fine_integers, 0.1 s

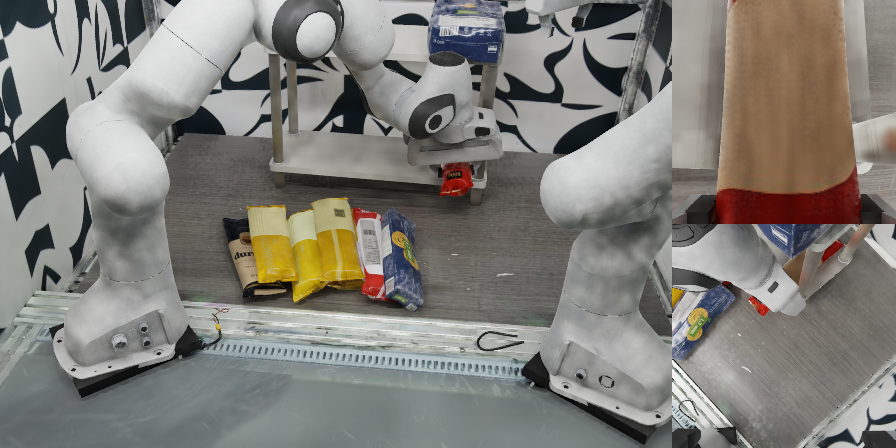R 382 -320 454, -1 2 -100, 72 -69 -2, 78. L 490 -169 97, 21 -15 -97, -1 -99 16, 60. Camera -879 -59 826, 84 9 -54, 11 -99 0
38163,-32021,45352,-28757,-12210,28,7800,48958,-16936,9660,29687,105,3191,5983

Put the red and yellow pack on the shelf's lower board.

38163,-32018,45345,-28756,-12210,30,7800,48958,-16909,9624,29693,117,3177,2535
